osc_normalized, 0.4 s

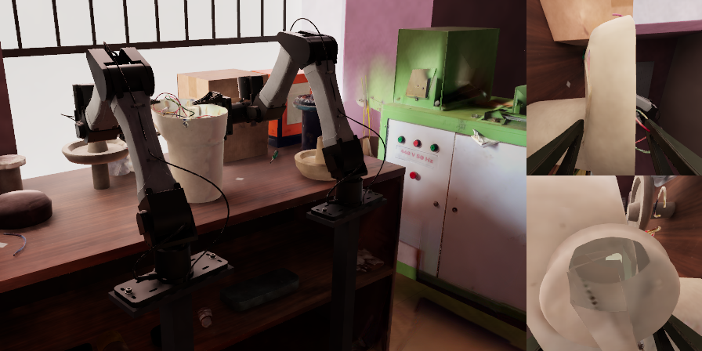R 416 -128 186, 19 98 -1, -3 -1 -100, 80. L 439 -14 204, -12 -99 -1, -4 -1 100, 81. Camera -697 708 488, 68 -66 -32, -70 -72 0

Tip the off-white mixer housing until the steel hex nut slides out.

[0.001, -0.001, 0.006, -0.002, -0.008, -0.011, -0.76, 0.000, -0.004, 0.000, 0.004, -0.002, 0.004, -0.77]
